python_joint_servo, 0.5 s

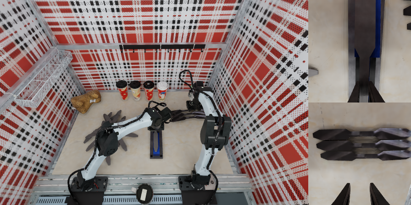R joints -4 110 98 -65 -2 -9, 417 -327 146, 23 2 -97, 9 -100 0, 31. L joints -56 132 119 -66 -17 -54, 316 -77 92, 35 1 -94, 0 -100 -1, 14. Camera -131 -67 883, 64 0 -76, -1 -100 -1
right.servo_j([-0.073, 1.912, 1.716, -1.138, -0.036, -0.153])
right.gripper.move(0.031)
left.servo_j([-0.977, 2.296, 2.068, -1.149, -0.303, -0.945])
left.gripper.move(0.014)

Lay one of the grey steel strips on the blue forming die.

right.gripper.move(0.030)
left.servo_j([-0.978, 2.291, 2.030, -1.109, -0.290, -0.946])
left.gripper.move(0.000)
